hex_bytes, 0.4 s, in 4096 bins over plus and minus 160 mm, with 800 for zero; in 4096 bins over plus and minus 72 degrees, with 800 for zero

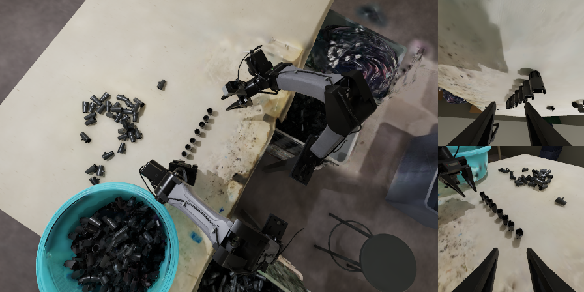R 32 738 306, -80 51 -32, -36 1 93, 46. L -115 775 61, 16 89 43, -97 5 25, 47. Camera 848, 0 98 18, 100 0 0

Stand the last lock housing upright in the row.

8008008008008008007E87A87427D28127FC8107CE
